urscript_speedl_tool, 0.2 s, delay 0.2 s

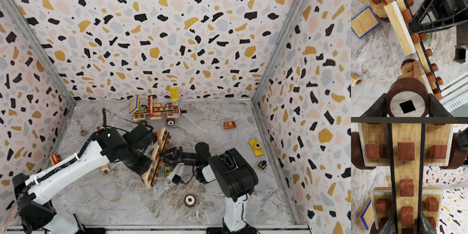R -83 769 405, -99 1 10, 0 -100 1, 31. L -152 699 335, 13 97 20, 80 2 -60, 51. Camera 907, -2 77 63, 100 3 0

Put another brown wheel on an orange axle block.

speedl(in_tool([-0.001, 0.011, -0.002, 0.00, 0.00, -0.03]), a=5) # right
rq_move(255) # right
speedl(in_tool([-0.014, -0.002, 0.007, -0.01, -0.04, 0.00]), a=5) # left
rq_move(227) # left
